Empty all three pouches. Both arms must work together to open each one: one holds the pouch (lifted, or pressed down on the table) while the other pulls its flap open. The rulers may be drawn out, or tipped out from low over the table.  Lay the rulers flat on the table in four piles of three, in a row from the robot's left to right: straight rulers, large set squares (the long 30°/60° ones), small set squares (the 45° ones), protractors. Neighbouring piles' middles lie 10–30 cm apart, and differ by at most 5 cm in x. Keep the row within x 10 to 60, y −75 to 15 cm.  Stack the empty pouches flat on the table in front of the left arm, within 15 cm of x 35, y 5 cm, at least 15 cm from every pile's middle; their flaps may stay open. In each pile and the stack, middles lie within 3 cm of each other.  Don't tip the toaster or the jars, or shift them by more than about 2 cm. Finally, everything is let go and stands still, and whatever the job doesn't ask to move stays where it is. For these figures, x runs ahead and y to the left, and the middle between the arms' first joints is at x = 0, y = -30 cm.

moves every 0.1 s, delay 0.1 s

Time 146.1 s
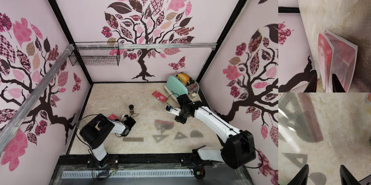C550 R566694350496597524545480587052 L440715352435543563529590468024

R495535499486485496500 L512498490
R494535500486483496500 L512497489
R494528499488486496500 L509498491
R494524499490487497500 L511498489
R495517499492489498500 L510498486
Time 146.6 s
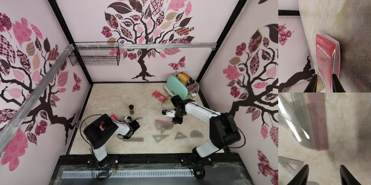C550 R565708352500600508530492595052 L445715348437544564530590468024

R495512498493491499500 L510489487
R497509495494494499500 L507481489
R497503492495496499500 L502469492
R497501492496497500500 L500459493
R498501492496497500500 L501463494
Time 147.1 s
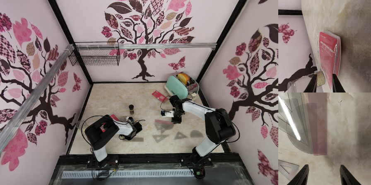C550 R564712353501600505524495597052 L449709346436543564529591469024

R498502491496497500500 L498473496500496494540
R499502491496498500500 L494483497502494489540
R499502491496499500500 L493488499504492483540
R500501492496500500500 L492489502506491478529
R500501494 L492493504506491476518
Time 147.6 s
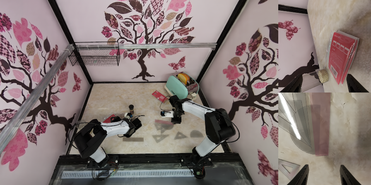C550 R563712352501600504521496598052 L448699346438545564541588477081

R501501497 L492497505506491475505
L494499506505492475500
L496499507505493475500
L497499508506494475500
L498498509506494475500
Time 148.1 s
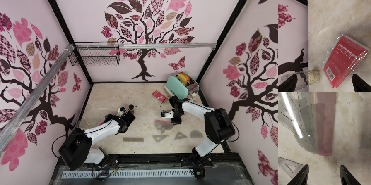C550 R563712351501600501521499598052 L443695349443555561566575494092

L496497513504495474500
L494494516501496473500
L493492518499498471500
L496489520499500471500
L499484525501501470500
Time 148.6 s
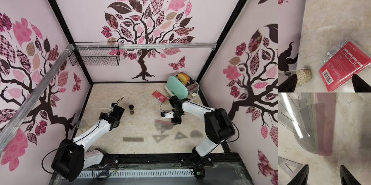C550 R563712351501600501521499598052 L435694352450567556583556507092

L500481527501502470500
L506484521502504477500
L507486519499506478500
L507491516496507479500
L503489516496506480500
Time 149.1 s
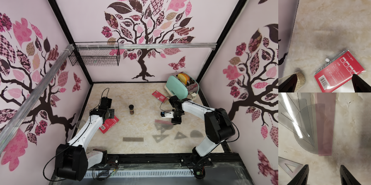C550 R563712351501600501521499598052 L430689359469580552595528514092

L504488515497506482500
L508490512498508485500
L508491511499507487500
L507491509499506488500
L505489510500506488500
